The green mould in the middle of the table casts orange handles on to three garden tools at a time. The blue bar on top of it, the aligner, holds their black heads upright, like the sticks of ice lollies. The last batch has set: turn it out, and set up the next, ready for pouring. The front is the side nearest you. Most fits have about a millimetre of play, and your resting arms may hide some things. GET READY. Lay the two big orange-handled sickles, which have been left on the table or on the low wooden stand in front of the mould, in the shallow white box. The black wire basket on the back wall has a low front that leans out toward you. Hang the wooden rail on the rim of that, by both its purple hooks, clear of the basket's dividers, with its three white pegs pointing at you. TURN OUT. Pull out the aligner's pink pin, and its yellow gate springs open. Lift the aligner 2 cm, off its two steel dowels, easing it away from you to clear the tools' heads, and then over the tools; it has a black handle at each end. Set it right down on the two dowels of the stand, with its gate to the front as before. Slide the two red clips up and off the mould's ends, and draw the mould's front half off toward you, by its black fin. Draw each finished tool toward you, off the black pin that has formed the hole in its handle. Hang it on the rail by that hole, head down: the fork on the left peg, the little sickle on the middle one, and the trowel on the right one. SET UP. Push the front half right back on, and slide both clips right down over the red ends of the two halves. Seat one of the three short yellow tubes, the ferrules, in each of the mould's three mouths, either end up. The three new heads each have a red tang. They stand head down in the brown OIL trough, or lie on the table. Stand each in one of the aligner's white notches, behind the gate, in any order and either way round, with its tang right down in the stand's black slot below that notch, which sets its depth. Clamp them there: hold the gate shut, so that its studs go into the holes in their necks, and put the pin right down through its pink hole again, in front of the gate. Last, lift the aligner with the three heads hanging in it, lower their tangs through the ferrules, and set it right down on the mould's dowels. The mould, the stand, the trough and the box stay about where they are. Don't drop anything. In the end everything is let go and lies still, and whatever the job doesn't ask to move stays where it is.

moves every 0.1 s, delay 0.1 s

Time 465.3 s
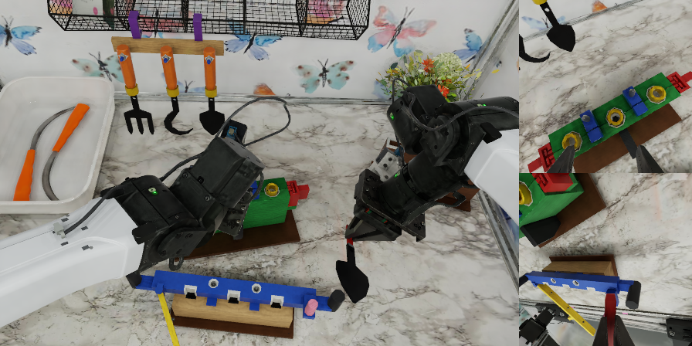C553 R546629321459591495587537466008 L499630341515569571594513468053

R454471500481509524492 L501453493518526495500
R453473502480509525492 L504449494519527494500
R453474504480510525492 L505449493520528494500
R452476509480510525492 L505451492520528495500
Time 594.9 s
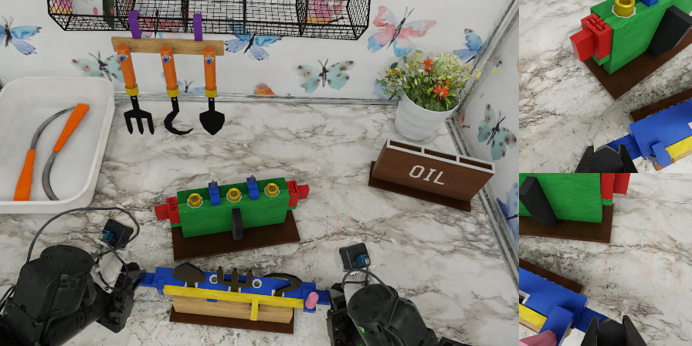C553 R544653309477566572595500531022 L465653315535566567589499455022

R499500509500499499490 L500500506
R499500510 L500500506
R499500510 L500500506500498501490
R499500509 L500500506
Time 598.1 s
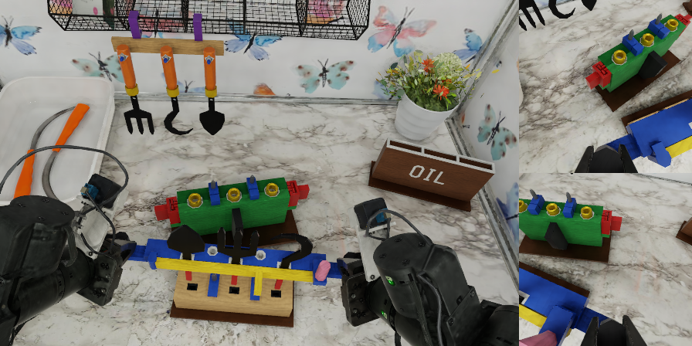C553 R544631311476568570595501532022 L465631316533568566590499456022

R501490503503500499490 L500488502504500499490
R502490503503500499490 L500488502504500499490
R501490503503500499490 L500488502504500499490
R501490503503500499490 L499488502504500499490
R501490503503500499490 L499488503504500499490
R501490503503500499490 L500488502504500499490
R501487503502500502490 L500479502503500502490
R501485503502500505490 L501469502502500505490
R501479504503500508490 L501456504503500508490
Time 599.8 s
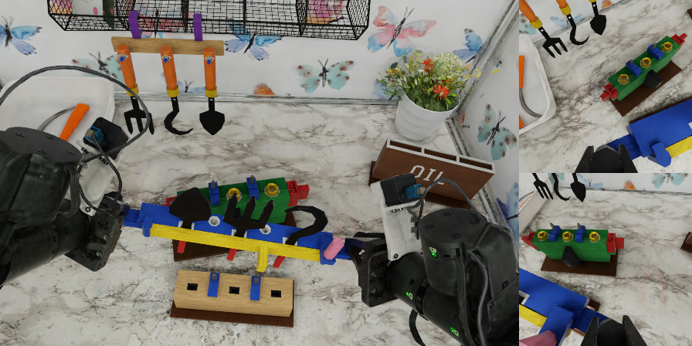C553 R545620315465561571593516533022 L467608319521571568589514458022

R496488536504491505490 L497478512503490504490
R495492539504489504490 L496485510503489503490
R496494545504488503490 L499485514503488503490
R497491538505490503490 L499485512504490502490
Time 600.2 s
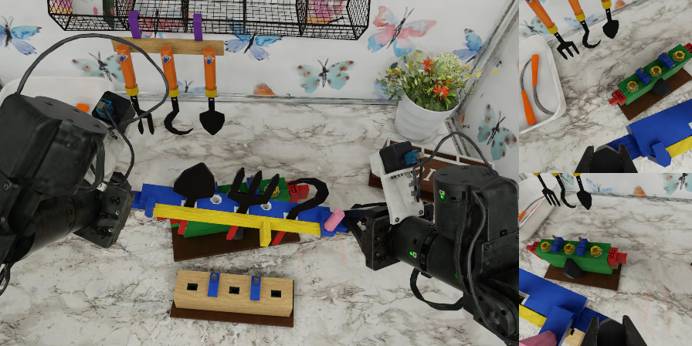C553 R545620326456561566589520541022 L468604323512572569592518466022

R496490538505491502490 L499487514504491501490
R496487540506491501490 L498489515504491500490
R496487545506490500490 L499489518504490499490
R496485547506491497490 L497497524505491496490
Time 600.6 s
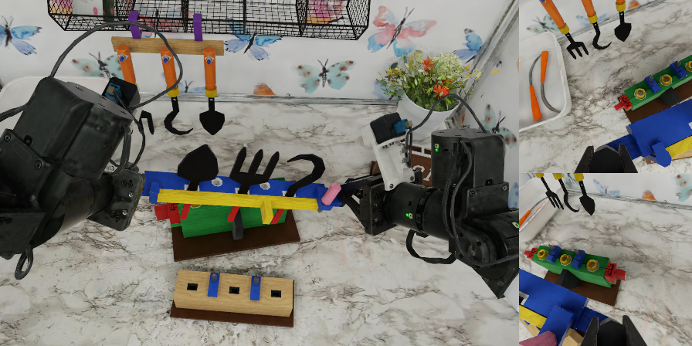C553 R544620338450561561585521549022 L468603328504572569595519475022

R496482546507493494490 L495504528505493493490
R496479543507496490490 L495511532506497489490
R498481537507498489490 L496517532505499487490
R499485525506500491490 L498514525504501490490
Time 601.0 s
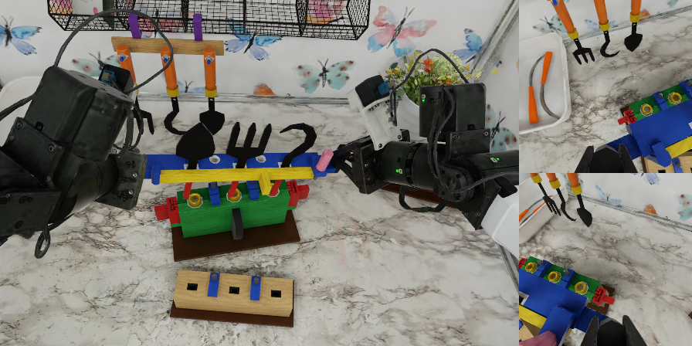C553 R543618352449563559582514555022 L466606335504570572597513482022

R500489518506500493490 L499512518504501492490
R500491515506500494490 L499510515505501493490
R498493515506499495490 L498512513505500494490
R498493514506499497490 L497507510504499495490
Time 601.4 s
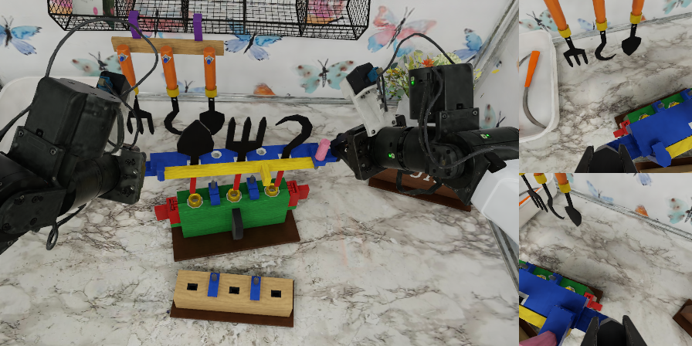C553 R543618356455566560584507554022 L466613340510569572598505481022

R498493511506499498490 L496503508504499497490
R498491511506499498490 L496501507505499497490
R497492511506499499490 L496501507505499497490
R496493511506499499490 L495502507505499498490
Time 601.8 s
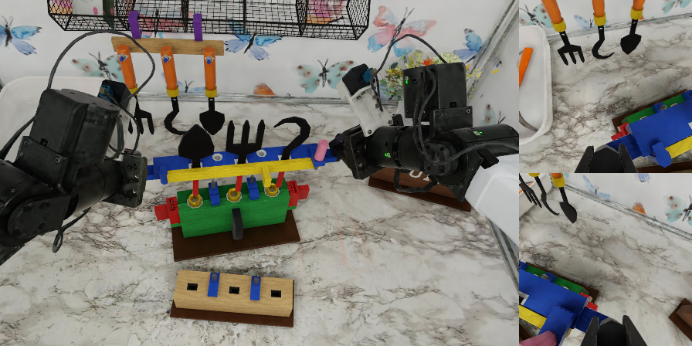C553 R544619357458568560584504554022 L466617342513568572598502481022

R496493511506499499490 L495500506505499498490
R496493511507499499490 L495500506505499498490
R495493510506499500490 L494498505505499499490
R495492509506499501490 L494495504504499499490
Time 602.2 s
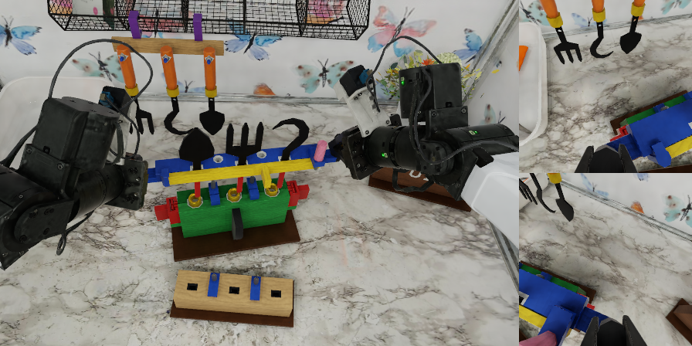C553 R544620358459568561584502554022 L466620343514568572598500481022

R495492509506499501490 L494493504504498500490
R495491508506499501490 L494493503504498500490
R495491508506498501490 L494493503504498500490
R495491508506498502490 L494493503504498500490
R494491508506498502490 L494492503504499500490
R495491508506498501490 L494492503504498500490
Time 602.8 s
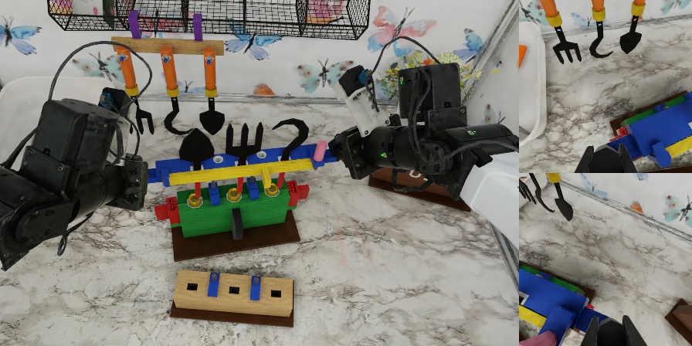C553 R544620358460568561584501554022 L466620343515567572598499481022

R495492508505499501490 L494493503504499500490
R496492508505499501490 L495493502503498500490
R496492508505499501490 L495493502503499500490
R495492508505498501490 L495493503503499500490
R495492508505498502490 L495493503503499500490
R495492508505498502490 L495493503503499500490
R496492508505499501490 L495493502503499500490
R496492508505499501490 L495493502503499500490
R496492508505499501490 L496493502503499500490
R496492507505498501490 L496494502503499500490
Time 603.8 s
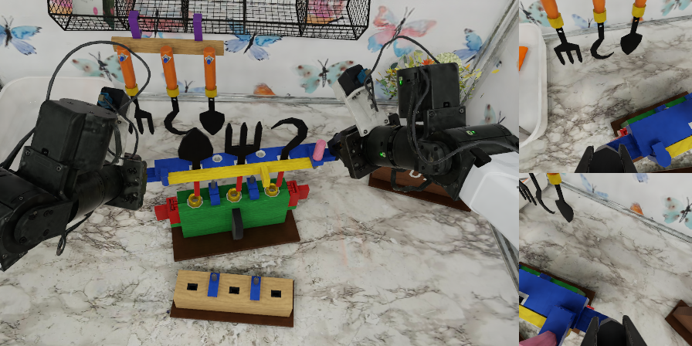C553 R544620358460568561584501554022 L466620343515567573598500481022

R496492507505498501490 L496494502503499500490
R496492507505498501490 L496493502503499500490
R497492507505499501490 L496494502503499500490
R497493507505499501490 L496494502503499500490
R497493507505499501490 L496494502503499500490
R497493507504499501490 L496494501503499500490
R497494506504499501490 L496495501
R497494506504499501490 L497495501
R497494506504499501490 L497495501
R497494506504499501490 L497495501
R498498504502499501490 L498499501501499500490
R499503502500500500490 L499503501
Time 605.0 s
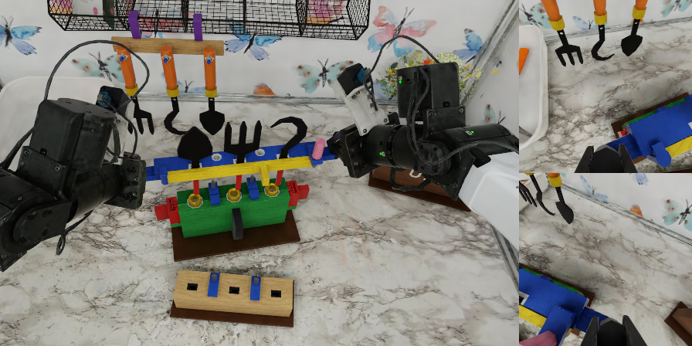C553 R543620359459567562584501554022 L466619344515566574598500481022

R499504501 L499503500
R498504501 L499504500
R499505501 L499503501
R498506502501500501490 L498504502
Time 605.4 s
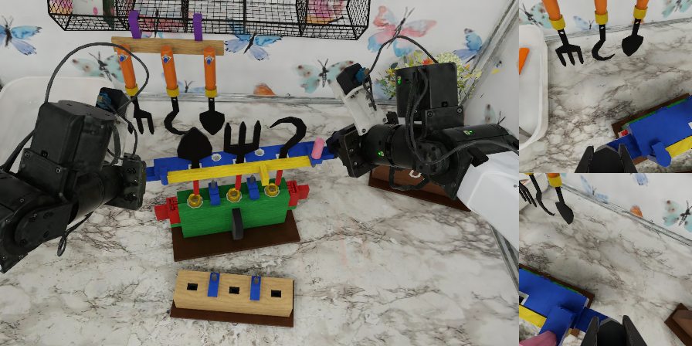C553 R543620359459567562584500555022 L466620344514566574598500481022

R498506502 L498505502
R498507503 L498505502
R498506504 L498505503501500500490
R498506504 L498505503
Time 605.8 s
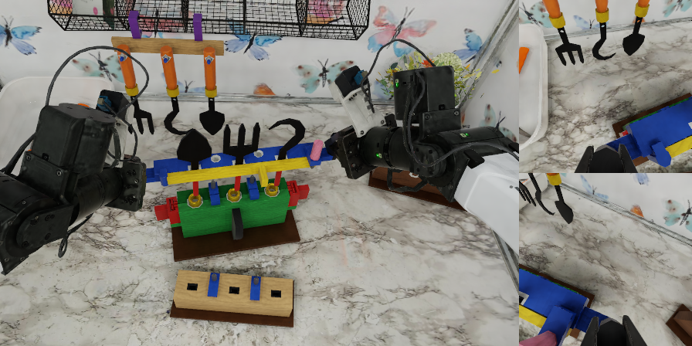C553 R543621360459567562584500555022 L465621344514566574598500481022

R498507504 L498505503502500500490
R498506504501500501490 L499505503
R498506503 L499504503
R498506503 L499504503
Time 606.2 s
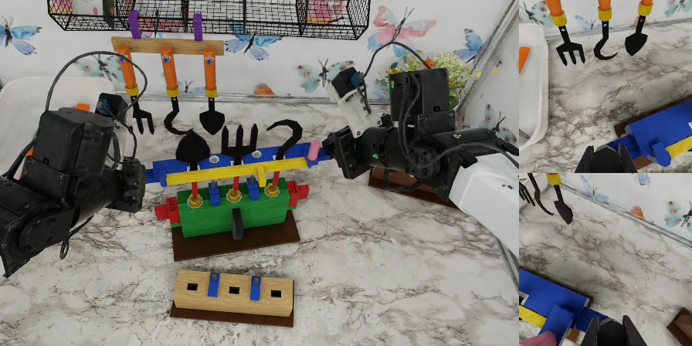C553 R542623361459566562583500555022 L465623345514565575598500482022

R498506503501500501490 L499503503501500501490
R498505502 L500503503
R498505501 L500502502
R499504501 L500502502
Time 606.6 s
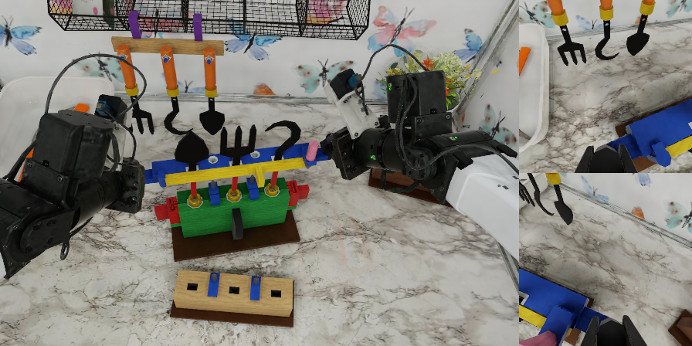C553 R541624361458566563583500556022 L464624345514565575598500482022

R500503501 L500502502
R500503501 L501502501
R500504501 L501502501
R499504501 L501502501
R500503501 L501502501
R500503501 L501502501
R500504501 L501502501
R499503501 L501502501
R499504500 L501502501
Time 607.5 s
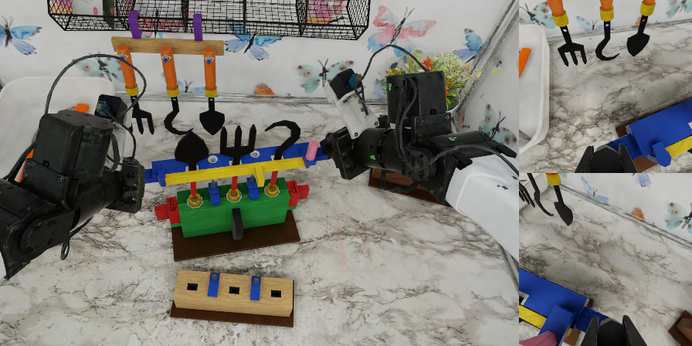C553 R541624362458565563583499556022 L464624345513564575598500482022

R500504500
R500504500
R500503500
R500503500
R500503500
R500504500
R499504500
R499504500
R500504500
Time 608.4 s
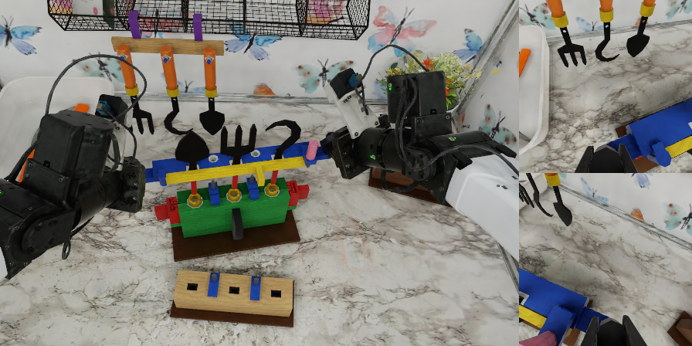C553 R542624362458565563583499556022 L464624345514564576598500482022

R500504499
R500504499
R500504499
R500503499
R500504500 L500502500
R499504500 L500504500
R500506500 L500505500
R500507500 L500507500
R499508500 L499508500
R499509500 L499508500
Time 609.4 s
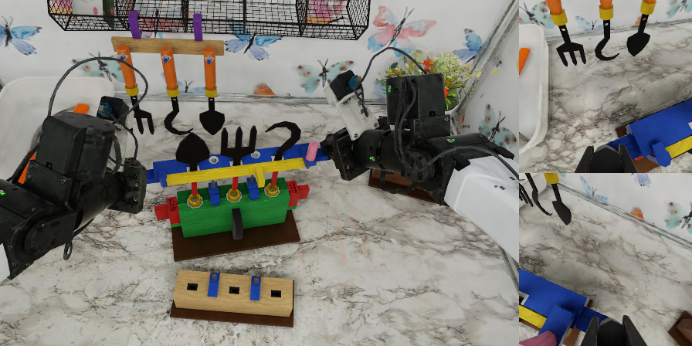C553 R542625362458565563583499555022 L464625346513564576598500482022

R499509500 L499508500
R499508500 L500507500
R499508500 L500507500
R499508500 L500507500
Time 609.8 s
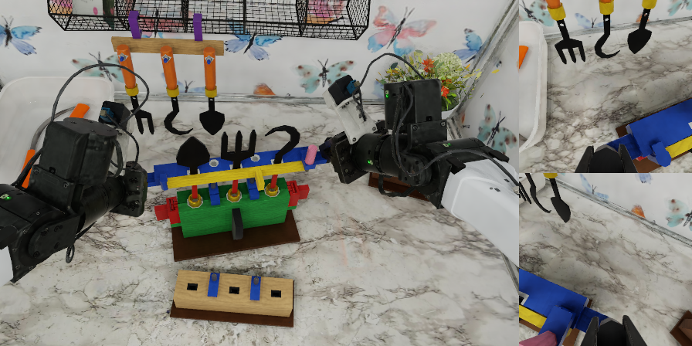C553 R542627362458565563583499555022 L464627346513564575598500482022

R499508500 L500507500
R499508500 L500507500
R499506500 L499505500
R499504500 L499503500
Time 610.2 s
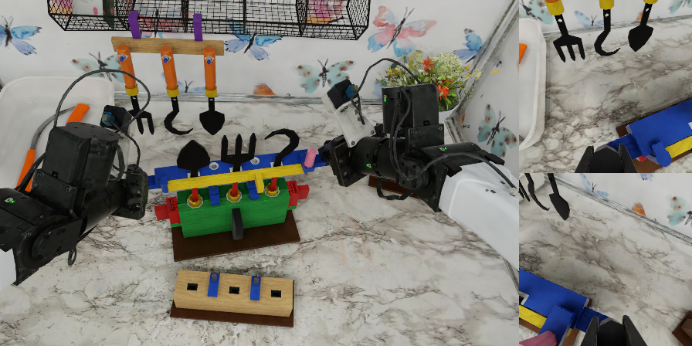C553 R542629362458565563583499555022 L464629346513564575598500482022

R499503500
R499502499
R499502500
hold
hold
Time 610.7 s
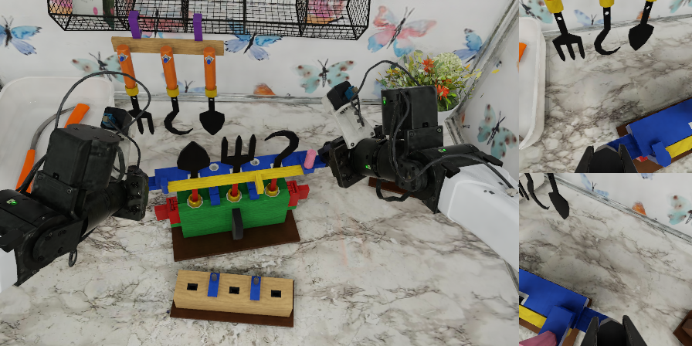C553 R542630362458565563583499555022 L464630346513564575598501482022

R499502499 L500501499
R499502499 L500502498
R499503499 L499502498
R498503498 L498502498
R498503498 L498502498
R498503498 L498502497
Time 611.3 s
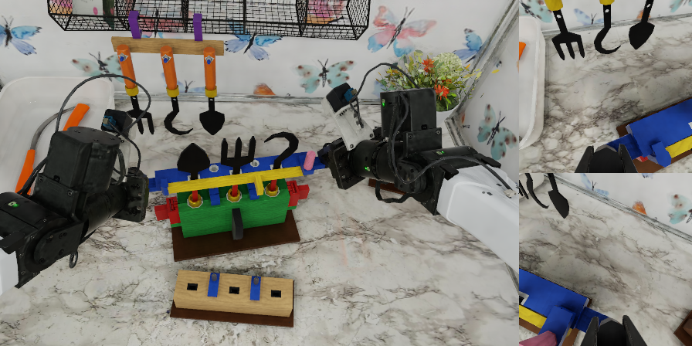C553 R542630362458565563583499555022 L464631345513564575598501482022

R498502498 L498501497
R497502497 L498501497
R497503497 L498501497
R497503497 L497501496
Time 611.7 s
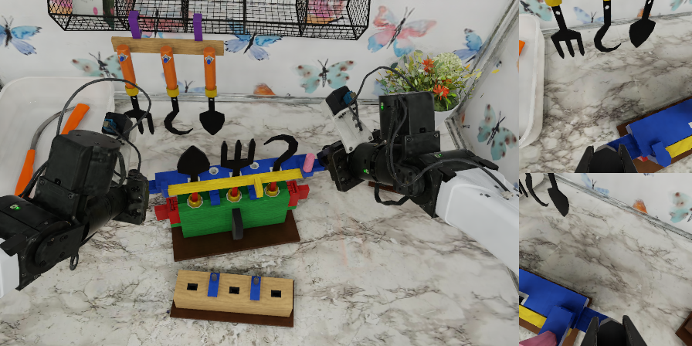C553 R541632361458566563583499555022 L464632345513564575598501482022

R497503498 L498502497
R497503498 L498502497
R497504499 L498502498
R498504499 L498503498
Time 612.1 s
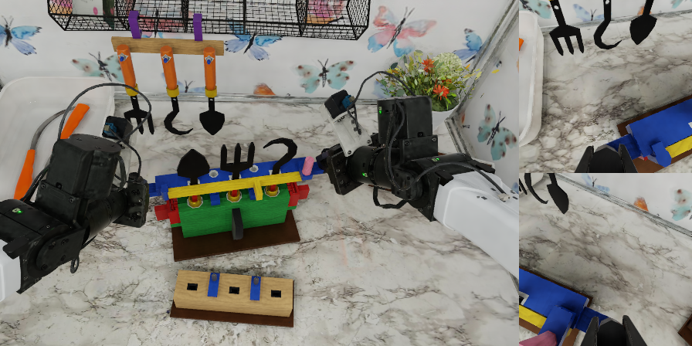C553 R541633361459566563583499555022 L464633345514565575598500482022

R498506500 L499504499
R498507500 L499505499
R498506500 L499504499
R499506500 L499505500
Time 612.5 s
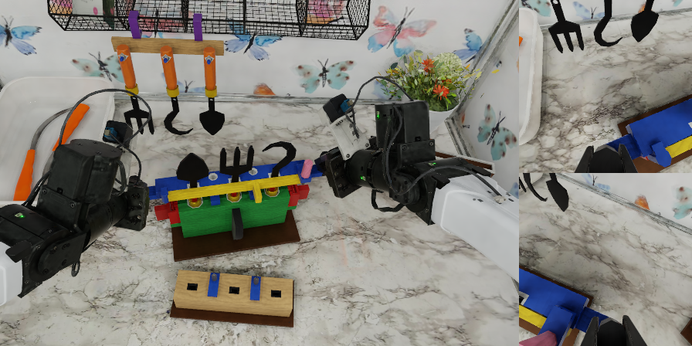C553 R541635361458566563583499555022 L464635344513565575598501482022

R499507501 L500506500
R499506501 L500505500
R499507501 L500506501
R499508500 L500506500
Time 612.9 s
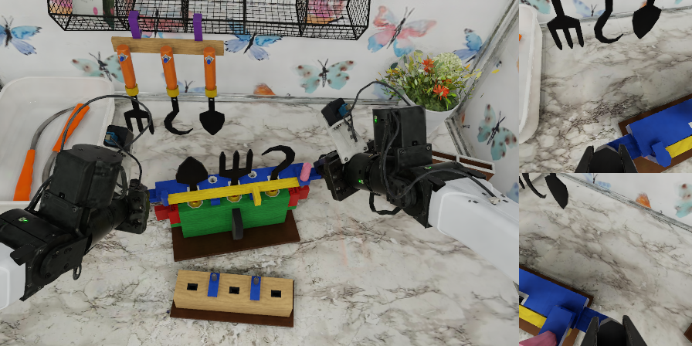C553 R541637361458566563583499556022 L464637344513564575598501482022

R500507500 L500505500
R499504500 L500503500
R500500500 L500500500
hold
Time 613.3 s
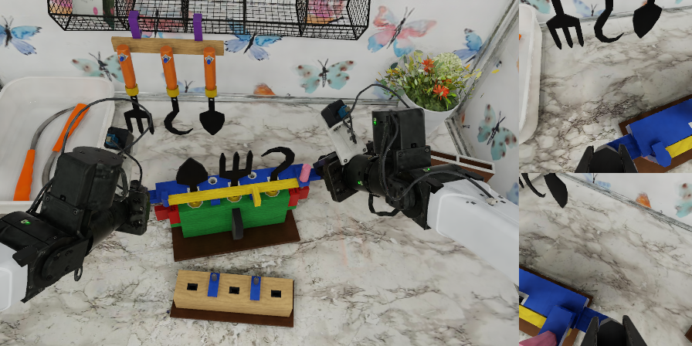C553 R541638361458565563583499556022 L464638344513564576598501482022

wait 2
R500500500500500500523 L500500500500500500523
R500500500500500500523 L500500500500500500523
R500500500500500500520 L500500500500500500520
R501503497 L500502499
R501505496497500500500 L499503498
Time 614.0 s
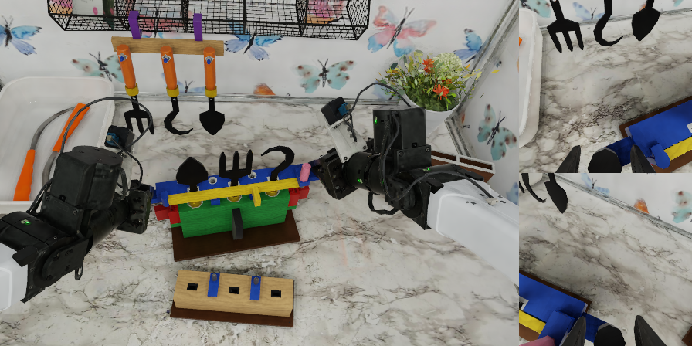C553 R541636362458563565583498556043 L464637345513563577598501482044

R501506496497500500500 L499503498
R501506496497500500500 L499503498
R501506496497500500500 L499503498
R501506495496500500500 L499503498
R501506495496500499500 L499503498
R503497491496500499500 L499494493
R506487487496500500500 L498484488
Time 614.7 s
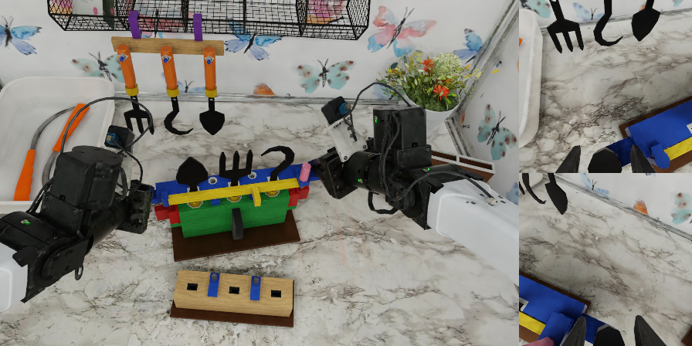C553 R541636362458563565583497556043 L464637345513563576598502482044

R508477483496500500500 L497474484
R508465481 L496463483
R509459481 L498459483
R510462480 L498463481
